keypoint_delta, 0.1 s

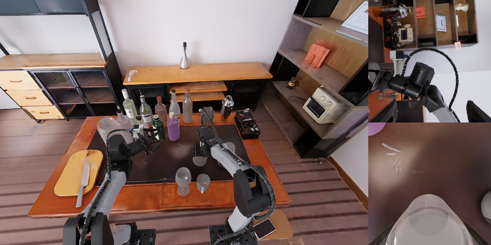R 99 752 491, -9 89 45, 100 9 4, 76. L -113 537 437, 85 -3 52, 0 -100 -6, 80. Camera 872, 0 72 70, 100 0 0

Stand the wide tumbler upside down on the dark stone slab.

R499522502561506511479488507 L498517504499510509500510491
